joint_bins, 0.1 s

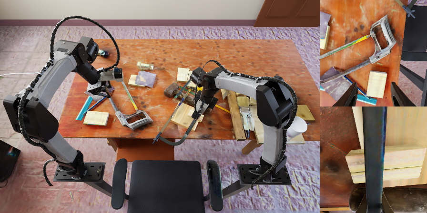R joints 38 118 88 -59 0 -110, 307 -162 42, 1 1 -100, 54 84 1, 15. L joints -13 94 94 -84 21 70, 287 269 214, 2 -37 -93, -100 -8 2, 48. Camera -194 34 858, 53 2 -85, 2 -100 -1

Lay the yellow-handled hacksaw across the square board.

128 128 128 128 128 128 0 128 128 128 128 128 128 130
